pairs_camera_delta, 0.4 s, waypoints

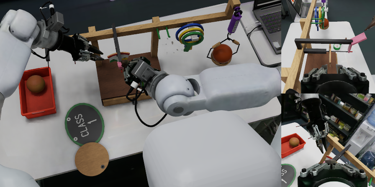R -57 -98 1086, -48 -35 81, 59 -81 0, 0. L -134 -127 1186, 70 21 69, 20 86 -47, 23. Camera 1314, 0 -44 -90

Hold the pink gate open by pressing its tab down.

R: position x=+0 y=+12 z=+20 rotation rx=+0.0 ry=+0.0 rz=+0.0 | L: position x=+22 y=+0 z=+17 rotation rx=+0.4 ry=+0.0 rz=+1.5 grip=-1
